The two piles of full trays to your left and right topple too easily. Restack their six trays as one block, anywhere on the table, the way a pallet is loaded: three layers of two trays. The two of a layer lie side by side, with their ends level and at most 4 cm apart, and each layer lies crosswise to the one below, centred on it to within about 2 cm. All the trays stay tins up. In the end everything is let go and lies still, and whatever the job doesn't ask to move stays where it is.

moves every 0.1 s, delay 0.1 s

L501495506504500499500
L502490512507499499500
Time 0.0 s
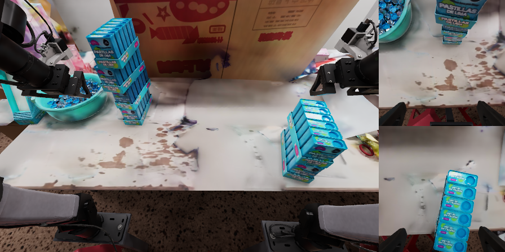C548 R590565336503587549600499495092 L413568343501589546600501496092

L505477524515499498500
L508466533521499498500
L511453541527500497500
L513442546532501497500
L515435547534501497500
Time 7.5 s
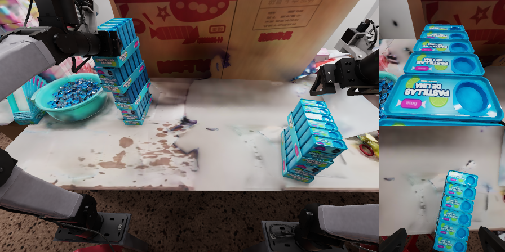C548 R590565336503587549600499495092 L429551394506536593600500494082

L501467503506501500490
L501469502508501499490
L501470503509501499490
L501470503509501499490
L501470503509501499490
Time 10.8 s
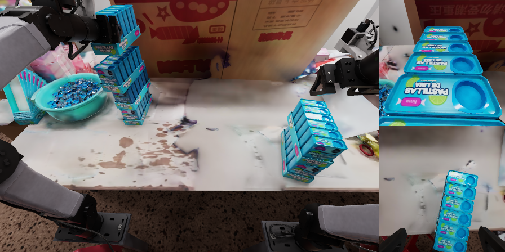C548 R590565336503587549600499495092 L436540394507531595600501493082

L518486484503492499490
L517487482503491499490
L520486480504489499490
L513488484503491498490
L515492483504491498490
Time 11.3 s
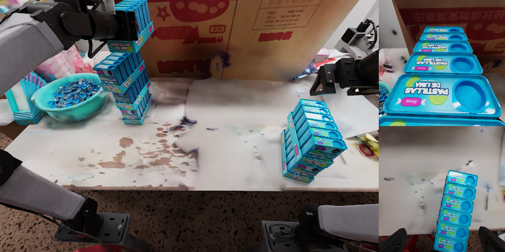C548 R590565336503587549600499495092 L452537389508528596600501492082

L515496483504491497490
L519500481505489497490
L514503485504491497490
L513513487503491498490
L512522489502490498490
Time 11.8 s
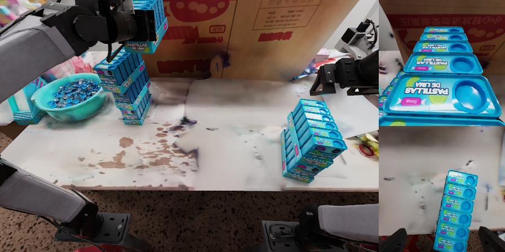C548 R590565336503587549600499495092 L463535383508524597600500492082

L514528487502489498490
L510522489502491498490
L510522489503491498490
L508523489503490497490
L510530487503489498490
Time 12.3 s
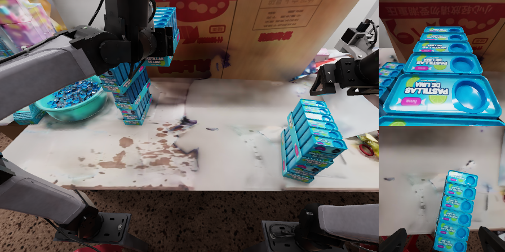C548 R590565336503587549600499495092 L474545379506524597600500494082

L507527488502490498490
L508530488502490499490
L507532488502489499490
L509539487501489500490
L506538490499490501490
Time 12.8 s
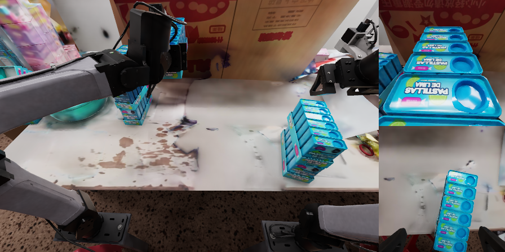C548 R590565336503587549600499495092 L482552373505522598600498495082

L507542491499490502490
L509548491498489503490
L513557489498489505490
L511555490496490506490
L508556489497491507490
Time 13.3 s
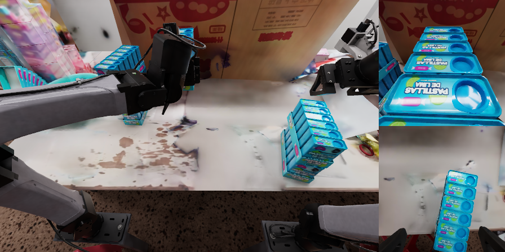C548 R590565336503587549600499495092 L493562367505521598600495496082

L506554489498490506490
L507557486498489507490
L504552489498489507490
L503555487498490508490
L501556486499489509490
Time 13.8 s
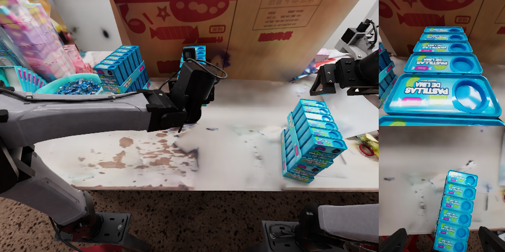C548 R590565336503587549600499495092 L501572363506522597600494496082

L502558484499489509490
L499553486499490510490
L497555485499490510490
L495556485500489511490
L497560483500489511490
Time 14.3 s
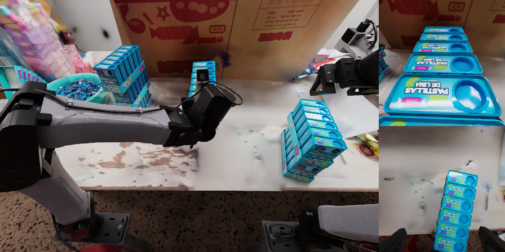C548 R590565336503587549600499495092 L510584357505523597600493496082

L493554485500490512490
L493554485500491512490
L492551485502490512490
L492552485503490512490
L490548487502490513490
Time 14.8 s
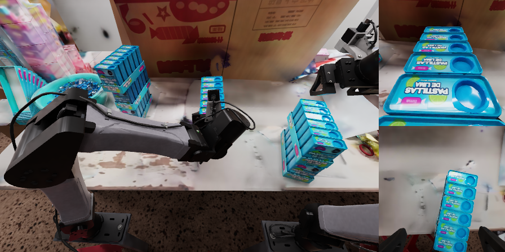C548 R590565336503587549600499495092 L517597352506525597600493495082

L488540489502491513490
L485532492503490512490
L484527494504490512490
L484526494505491513490
L482525494505491513490
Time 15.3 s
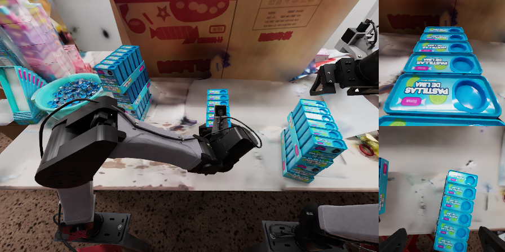C548 R590565336503587549600499495092 L523607347508527596600493493082

L481523496505491513490
L480522496504491514490
L480522497504491514490
L481522496504491514490
L481522496504491515490
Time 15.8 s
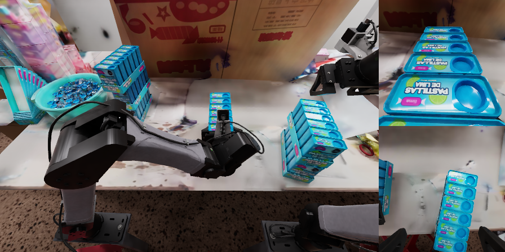C548 R590565336503587549600499495092 L525609346509527596599493492082

L479521497504491515490
L476519498505490515490
L474518499505490515490
L474518500505490515490
L474518500504490515490
L474518500504490515490
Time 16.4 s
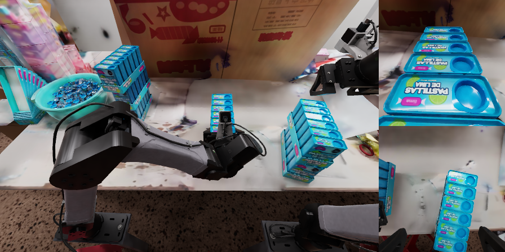C548 R590565336503587549600499495092 L526610345510527596599493492082

L475516499504491514490
L477511499504492513490
L480505499504493511490
L483502500503494509490
L486503500502496507490
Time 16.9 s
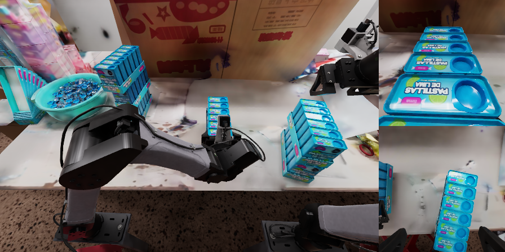C548 R590565336503587549600499495092 L522613345502525597600502498082

L490503500501498505490
L494503500501499503490
L496503500
hold
hold
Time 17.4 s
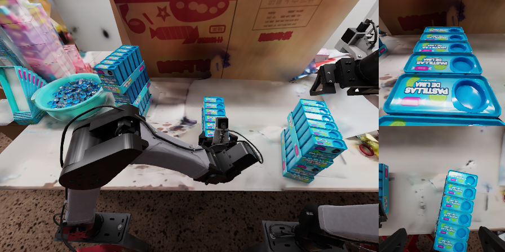C548 R590565336503587549600499495092 L519614345498524597600505500082

hold
hold
hold
L502499501
L502498501
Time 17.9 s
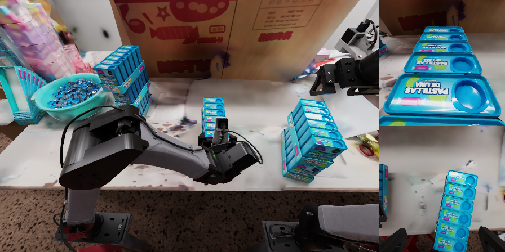C548 R590565336503587549600499495092 L519615345498524597600507500082

L502498501
L502498500
L502499500
L502502500499500495490
L503507499499500491490
L506515498497501492490
L508524498496502494490
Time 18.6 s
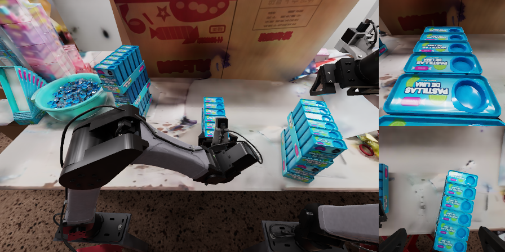C548 R590565336503587549600499495092 L520615345499523597600503501082

L509530497495502496490
L511532496494503497490
L510527496495502496490
L509521497496502496490
L508513497497501496490
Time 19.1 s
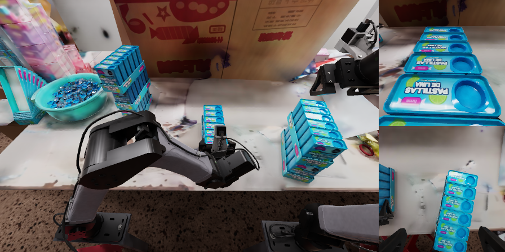C548 R590565336503587549600499495092 L520626345498527596600505501082

L509508497497502496490
L508506497497502496490
L508506497497502497490
L508505497498502497490
L508505497498502498490
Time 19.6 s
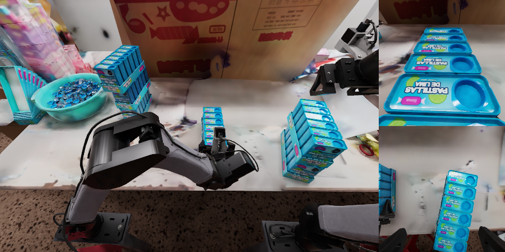C548 R590565336503587549600499495092 L520627345498527596600503501082

L508505497497502498490
L508505497497502498490
L507513496495503501490
L505521494493505504490
L502526493492505505514
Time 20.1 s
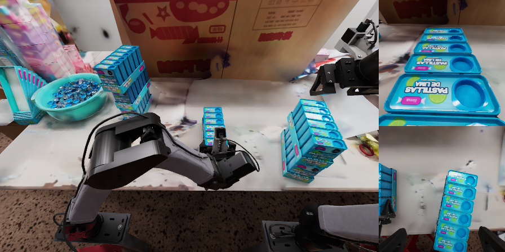C548 R590565336503587549600499495092 L521627345498527596600501501082

L501531492490506507511
L502520493492507507509
L503507496493507507500
L504482498496507506500
L506460499498507506500
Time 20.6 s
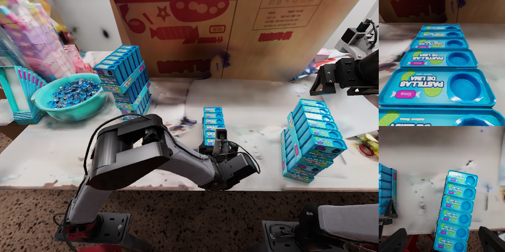C548 R590565336503587549600499495092 L522628344500528596600504499091

L507444499499509504500
L508437498499511503500
L498442502497512504500
L491451506495513505500
L475460515493513506500
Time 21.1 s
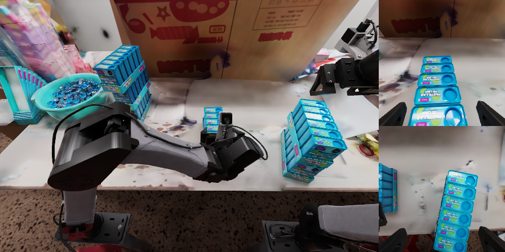C548 R590565336503587549600499495092 L524603344507523597600499493091

L461468523492513508500
L451475528492512509500
L452477527492513508500
L455478524492514507500
L456479523493515507500
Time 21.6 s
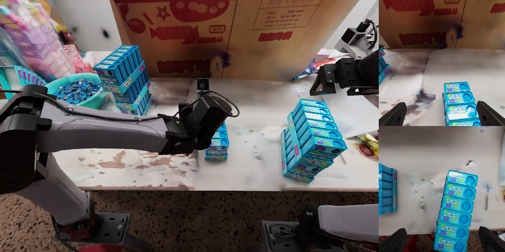C548 R590565336503587549600499495092 L506586356509524597600499491091

L455480521493515507500
L454484519493516508500
L454486516493516508500
L455488514493517508500
L457488513493517507500
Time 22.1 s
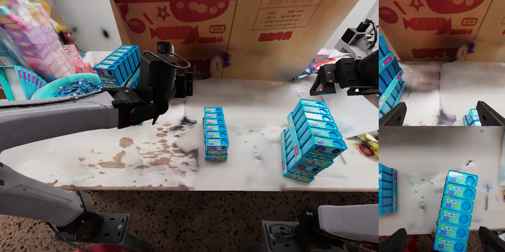C548 R590565336503587549600499495092 L480566370511521597599497489091

L459486513494518505500
L468485510496518504500
L477483507498518502500
L484483504499519501500
L492489500498517501500
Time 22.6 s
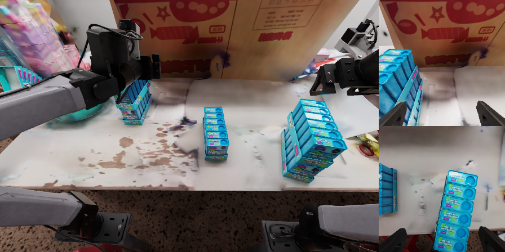C548 R590565336503587549600499495092 L459558380514522597599499486091

L489489501499516501500
L487489503500516500500
L479487507502514500500
L486489505501514500500
L489494507502514500500
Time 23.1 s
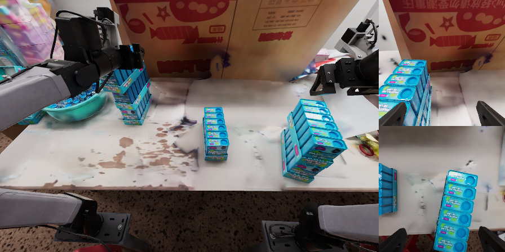C548 R590565336503587549600499495092 L446552385516519597599499484091

L488497511502514500500
L481502517502512500500
L488501514502512501500
L492500512503512501500
L496499510503511501500
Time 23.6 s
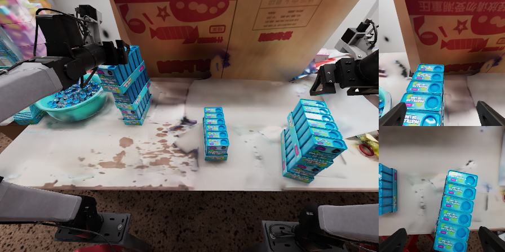C548 R590565336503587549600499495092 L434553391517518597599499483091

L494501510503510500500
L495503509503509500500
L498502506502510500500
L502501504502510501500
L504502502501509501500
